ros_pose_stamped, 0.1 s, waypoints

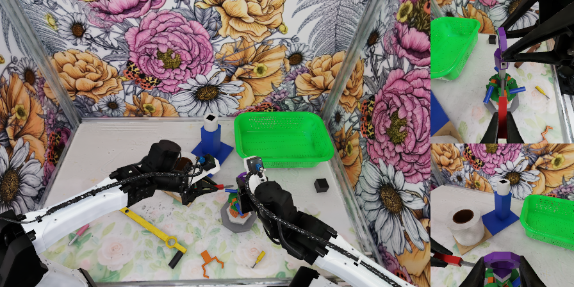R 250 -143 260, 89 29 -35, 32 -95 2, 38. L 243 -54 229, 14 -85 -51, -99 -16 0, 8. Camera -145 -50 876, 65 -1 -76, -2 -100 0
right_pose: {position: {x: 0.2495, y: -0.1432, z: 0.2602}, orientation: {x: -0.809, y: -0.138, z: -0.565, w: 0.082}}
right_gripper: {position: 0.0375}
left_pose: {position: {x: 0.2432, y: -0.0537, z: 0.2286}, orientation: {x: 0.663, y: -0.562, z: 0.376, w: 0.322}}
left_gripper: {position: 0.0084}

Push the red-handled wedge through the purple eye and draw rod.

right_pose: {position: {x: 0.2462, y: -0.1401, z: 0.2902}, orientation: {x: -0.790, y: -0.163, z: -0.578, w: 0.126}}
right_gripper: {position: 0.0000}
left_pose: {position: {x: 0.2432, y: -0.0538, z: 0.2288}, orientation: {x: 0.663, y: -0.559, z: 0.379, w: 0.323}}
left_gripper: {position: 0.0000}
